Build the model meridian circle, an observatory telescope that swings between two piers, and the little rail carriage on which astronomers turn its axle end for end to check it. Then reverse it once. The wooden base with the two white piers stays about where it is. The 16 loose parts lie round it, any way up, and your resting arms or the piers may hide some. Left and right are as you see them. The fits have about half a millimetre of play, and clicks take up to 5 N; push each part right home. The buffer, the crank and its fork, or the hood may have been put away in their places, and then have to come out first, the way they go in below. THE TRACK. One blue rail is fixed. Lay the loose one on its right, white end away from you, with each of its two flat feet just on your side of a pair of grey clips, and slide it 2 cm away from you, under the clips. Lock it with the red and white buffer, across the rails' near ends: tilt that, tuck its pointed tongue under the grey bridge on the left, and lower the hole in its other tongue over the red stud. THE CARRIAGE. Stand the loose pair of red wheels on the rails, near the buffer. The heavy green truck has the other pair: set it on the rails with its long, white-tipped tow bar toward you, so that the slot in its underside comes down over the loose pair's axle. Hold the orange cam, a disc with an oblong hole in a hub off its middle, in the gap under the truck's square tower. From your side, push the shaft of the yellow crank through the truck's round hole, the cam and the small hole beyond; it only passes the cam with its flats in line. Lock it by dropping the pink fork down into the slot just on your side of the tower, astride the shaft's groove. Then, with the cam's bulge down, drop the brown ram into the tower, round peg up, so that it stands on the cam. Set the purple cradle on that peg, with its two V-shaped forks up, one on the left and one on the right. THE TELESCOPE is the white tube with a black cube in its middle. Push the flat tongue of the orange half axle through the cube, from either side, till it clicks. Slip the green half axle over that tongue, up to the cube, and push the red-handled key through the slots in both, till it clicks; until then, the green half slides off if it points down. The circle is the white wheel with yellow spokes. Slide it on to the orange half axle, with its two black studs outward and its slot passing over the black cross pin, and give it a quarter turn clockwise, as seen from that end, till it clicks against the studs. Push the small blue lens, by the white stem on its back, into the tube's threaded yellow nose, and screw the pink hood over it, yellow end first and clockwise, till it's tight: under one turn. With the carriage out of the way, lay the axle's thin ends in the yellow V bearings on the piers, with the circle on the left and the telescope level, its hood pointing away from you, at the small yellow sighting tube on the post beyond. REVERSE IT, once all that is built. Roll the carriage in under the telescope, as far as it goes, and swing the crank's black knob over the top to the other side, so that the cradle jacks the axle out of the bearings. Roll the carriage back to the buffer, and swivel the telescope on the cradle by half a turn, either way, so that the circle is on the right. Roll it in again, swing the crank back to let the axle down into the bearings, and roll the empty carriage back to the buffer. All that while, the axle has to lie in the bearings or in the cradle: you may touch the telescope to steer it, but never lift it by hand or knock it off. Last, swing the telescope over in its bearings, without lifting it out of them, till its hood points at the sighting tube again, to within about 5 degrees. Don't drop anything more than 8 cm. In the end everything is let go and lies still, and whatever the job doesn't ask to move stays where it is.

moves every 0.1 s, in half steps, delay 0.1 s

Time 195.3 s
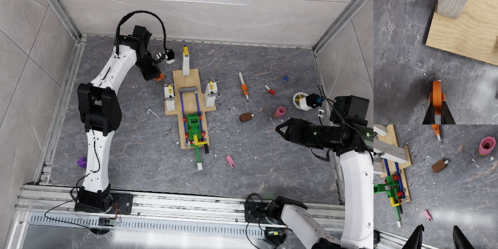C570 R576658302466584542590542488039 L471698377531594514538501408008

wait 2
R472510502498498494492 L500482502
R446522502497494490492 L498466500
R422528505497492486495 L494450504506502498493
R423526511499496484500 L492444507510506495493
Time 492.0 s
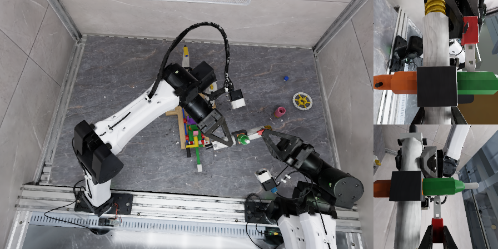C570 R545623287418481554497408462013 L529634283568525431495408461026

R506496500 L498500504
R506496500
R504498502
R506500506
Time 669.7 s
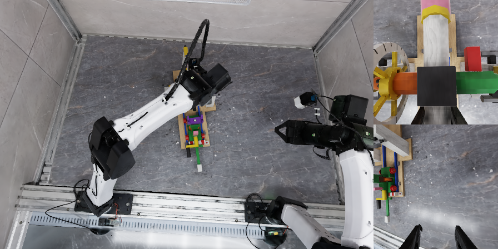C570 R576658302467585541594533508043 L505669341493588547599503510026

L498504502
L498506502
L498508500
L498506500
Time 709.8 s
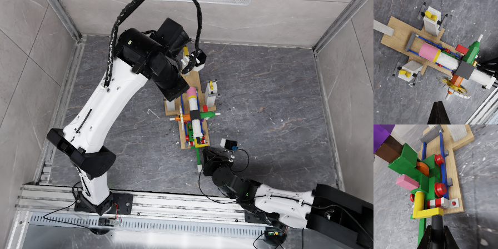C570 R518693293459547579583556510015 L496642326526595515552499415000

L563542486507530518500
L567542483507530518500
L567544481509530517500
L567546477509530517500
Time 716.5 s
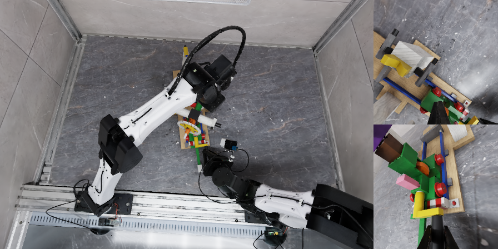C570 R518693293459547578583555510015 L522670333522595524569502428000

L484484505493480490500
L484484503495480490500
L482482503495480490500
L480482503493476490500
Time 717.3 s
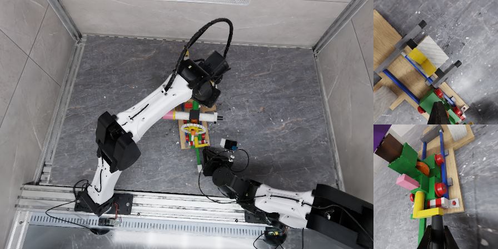C570 R518693293459547578583555510015 L519672337522595523581496441000

L493470492499496492500
L493470492499496492500
L493468492502496494500
L494472494502496494500
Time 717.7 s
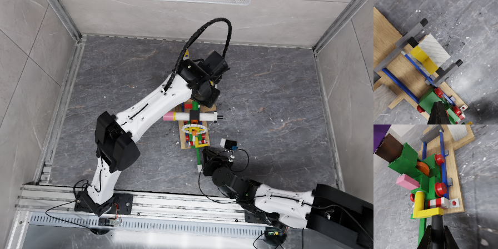C570 R518693293459547578583555510015 L518671336522595522582494443000

L496478496
L498492498
L498504500
L498510500
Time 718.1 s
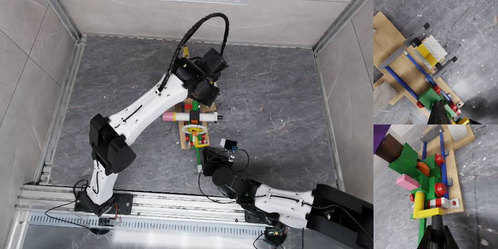C570 R518693293459547578583555510015 L518667336525594524582492444000

L500510500
L500508500
L500504502
L502504500
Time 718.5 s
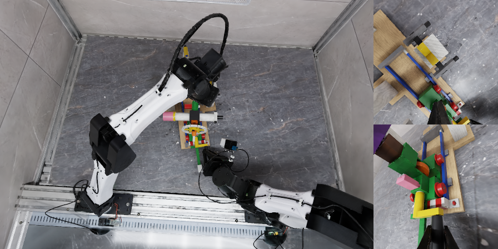C570 R518693293459547578583555510015 L517668336524594524583493444000

L502504500
L502504502
L502504500
L502504500
L494504504498494500500
L488506507496488498500
L482504507494480498500
L476504508492476497500
L474504506490474497500
L474504502490474497500
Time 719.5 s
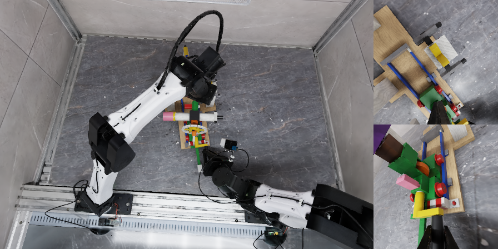C570 R518693293459547578583555510015 L515668337524594523587490451000

L472500500490472497500
L470498498488468495500
L466494494488466495500
L461492493488464495500
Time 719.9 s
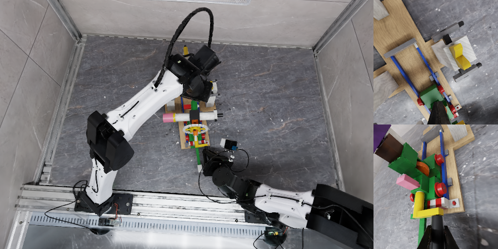C570 R518693293459547578583555510015 L512670339522595522593486465000

L459488489488464495500
L459486487488464495500
L461486485488464495500
L463486483490464495500
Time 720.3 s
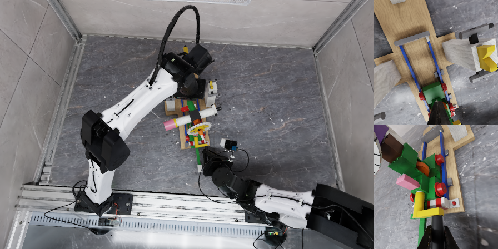C570 R518693293459547578583555510015 L506670339520596519597483482000

L463484481490462495500
L465484480490462495500
L467484480490462495500
L465486480490462495500
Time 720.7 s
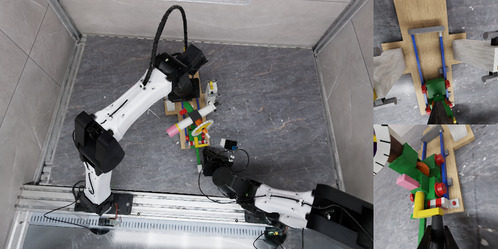C570 R518693293459547578583555510015 L501670338519597518598481501000

L464488476492464495500
L464488474492464495500
L470486476494466494500
L477484482495468492500
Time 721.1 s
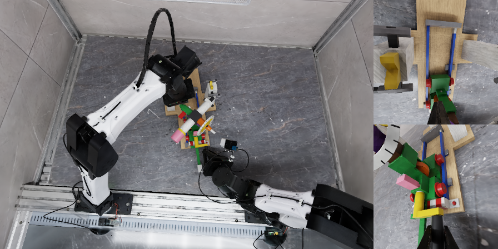C570 R518693293459547578583555510015 L496670335517597516596480519000

L481486483496470494500
L481488481496472494500
L483488481496472494500
L481490479496472494500
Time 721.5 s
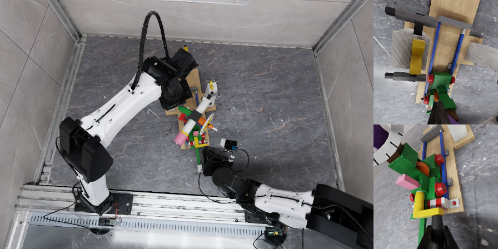C570 R518693293459547578583556510015 L493670332517597515592479533000

L485490483498476494500
L487490485500480496500
L489490487500482496500
L491490489500484496500
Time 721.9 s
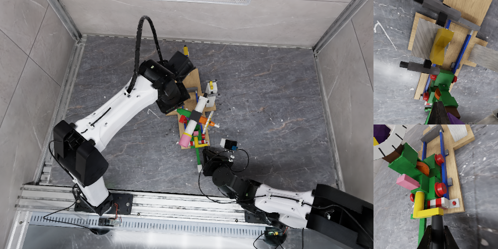C570 R518693293459547578583556510015 L491670330517597515588478543000

L491490487500486496500
L493490486500486498500
L491490485500486498500
L493490484498486498500
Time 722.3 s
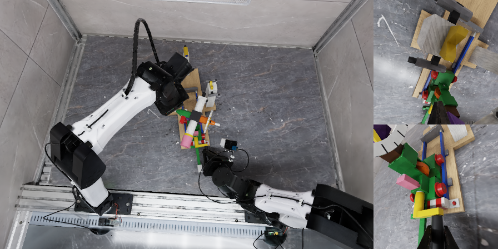C570 R518693293459547578583556510015 L490670329517597515584477549000

L491492483498486498500
L491492483498486498500
L489494481498488498500
L491492481498488498500
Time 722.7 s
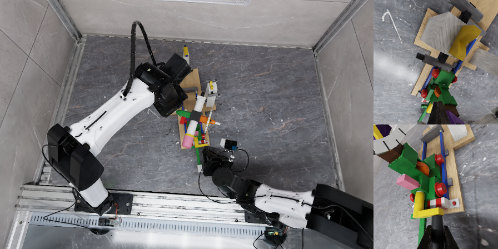C570 R518693293459547578583556510015 L489670328517597515580477555000

L493492484500490500500
L495492488500494500500
L495494490
L495494490
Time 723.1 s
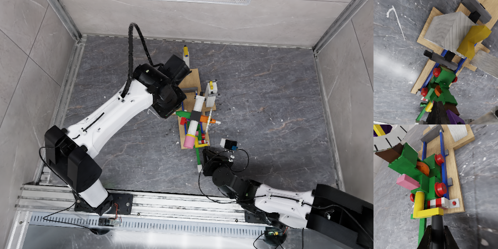C570 R518693293459547578583556510015 L488670327517597515577477559000

L495494490
L495494490
L497494492
L498496494
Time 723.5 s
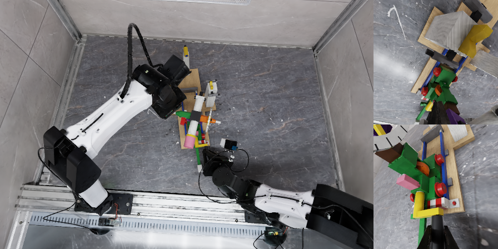C570 R518693293459547578583556510015 L488669326517597515577477559000

L498500496
L496502498
L496502498
L496502498
L496502498
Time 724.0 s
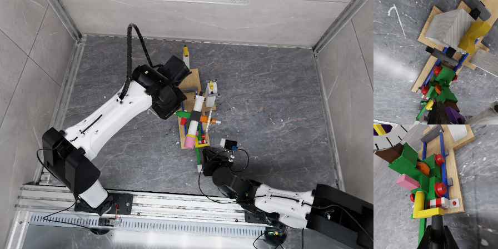C570 R518693293459547578583556510015 L488669326517597516577477559000

hold
hold
hold
hold
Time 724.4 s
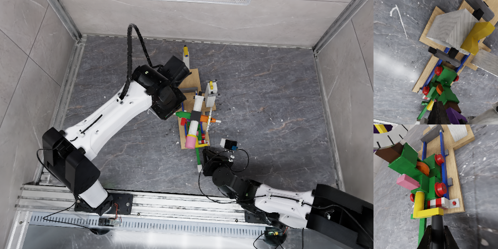C570 R518693293459547578583556510015 L487669325517597515577478559000

L500498498500496498500
L500498496500490498500
L500498494500486498500
L500498494502484498500
L500498494502484498500
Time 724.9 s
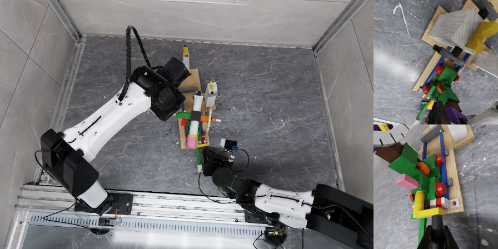C570 R518693293459547578583556510015 L487669324516597515575478562000

L500498496502482498500
L500498498502482498500
L500500498502482498500
L500500498502482498500
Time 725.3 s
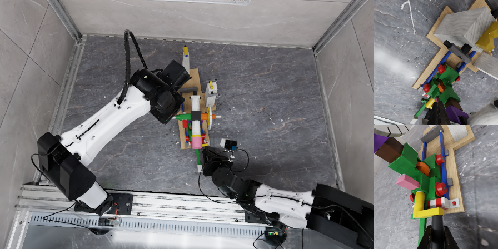C570 R518693293459547578583556510015 L486669322515598516570478568000

L502500498504480498500
L504498500504482498500
L504498502504484498500
L502498504502486498500
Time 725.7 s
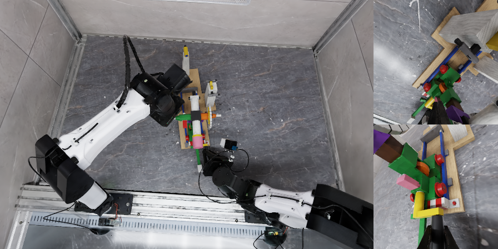C570 R518693293459547578583556510015 L485669320513598518564478573000

L502500504502488498500
L502500502502488498500
L502500500502488498500
L502500500502488498500
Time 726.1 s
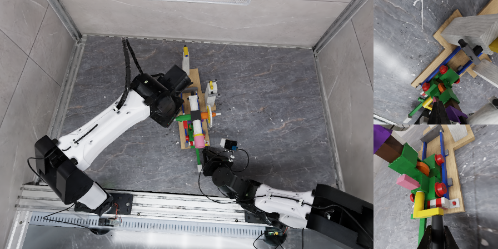C570 R518693293459547578583556510015 L485668320512598518560478577000

L502500500502488498500
L502500502502490500500
L502500504502494500500
L502502506
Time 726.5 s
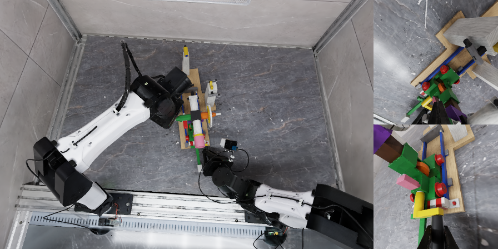C570 R518693293459547578583556510015 L485668319512597519556478580000

L502500506
L502500506
L502502506
L504500506
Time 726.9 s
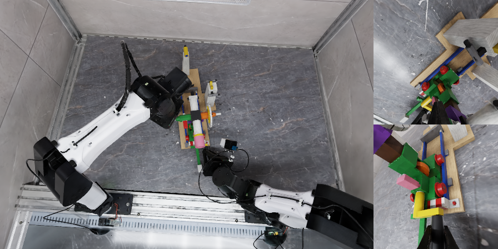C570 R518693293459547578583556510015 L485668319511597520555477580000

L504500504
L504500504
L504502504
L502502504
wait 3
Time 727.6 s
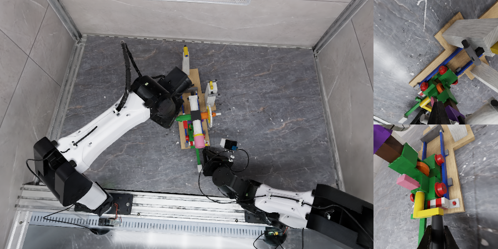C570 R518693293459547578583556510015 L485668319512597520555477580000

L496500504
L491498509
L491498513
L489496515
L483486513
L479478510
L472474506
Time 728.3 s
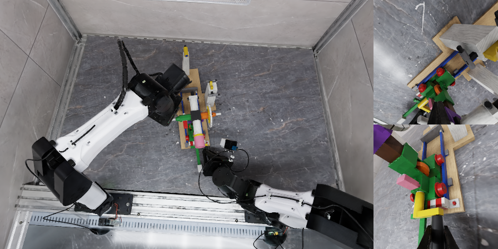C570 R518693293459547578583556510015 L484667321512597522554475580000

L470470502
L470472496
L471474490
L469472486
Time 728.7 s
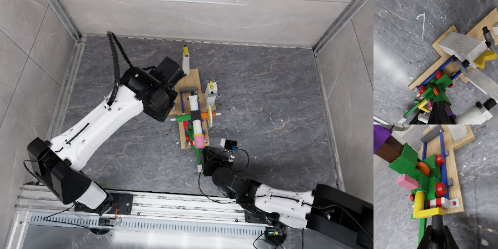C570 R518693293459547578583556510015 L480664323511597522554476581000

L465466484
L459460483502508496500
L455462481504514494500
L450472477506524496500
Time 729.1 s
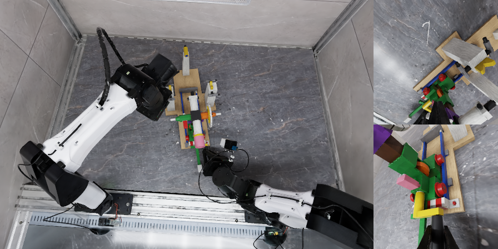C570 R518693293459547578583556510015 L475660323510597522555476580000

L448488474506530498500
L450500475506536498500
L457500481510538497500
L459498485512540495500
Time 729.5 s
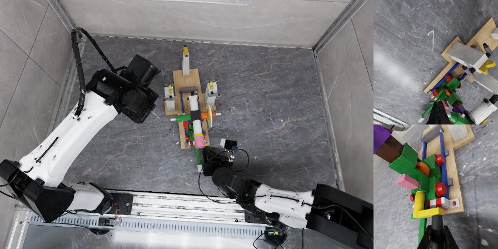C570 R518693293459547578583556510015 L466658321512596524563473573000

L461496487514542495500
L459498487514542493500
L461498489514544493500
L465500486514544495500
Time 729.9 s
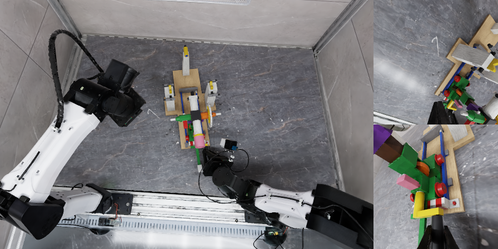C570 R518693293459547578583556510015 L457658319517595527573470561000

L469500486516544495500
L471502484516544495500
L471500484518544497500
L471500486520544497500
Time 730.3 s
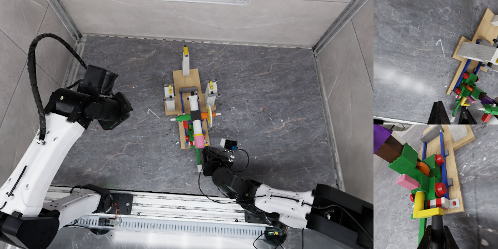C570 R518693293459547578583556510015 L450659317521593529581467547000

L473500486520546495500
L471500488520546495500
L475498490520546495500
L489498493516538495500
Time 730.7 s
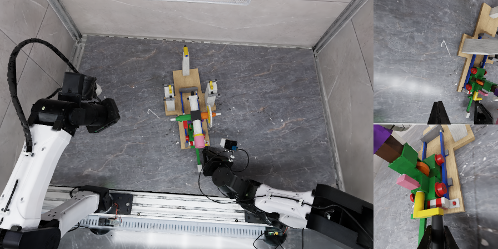C570 R518693293459547578583556510015 L442659314525591532588464532000

L493498492516534495500
L495498490514532495500
L489498491514530493500
L493496490512528493500
